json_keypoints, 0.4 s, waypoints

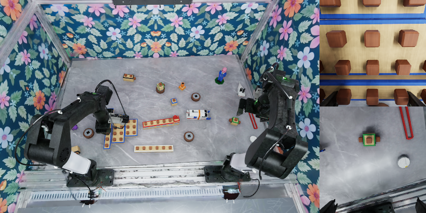R 208 -402 182, 6 -2 -100, -34 -94 0, 96. L 235 250 58, 0 0 -100, -100 -1 0, 77. Camera -148 10 877, 51 -2 -86, -3 -100 1
{"right": {"points": [200.0, -399.2, 302.1, 227.5, -347.3, 182.4, 187.7, -456.5, 182.4]}, "left": {"points": [235.4, 250.1, 177.9, 186.6, 249.7, 58.0, 284.0, 250.4, 57.8]}}

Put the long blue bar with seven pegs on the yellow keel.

{"right": {"points": [200.1, -399.2, 302.1, 227.6, -347.3, 182.4, 187.9, -456.5, 182.3]}, "left": {"points": [234.9, 250.0, 174.2, 206.4, 249.9, 54.3, 262.6, 250.2, 54.1]}}
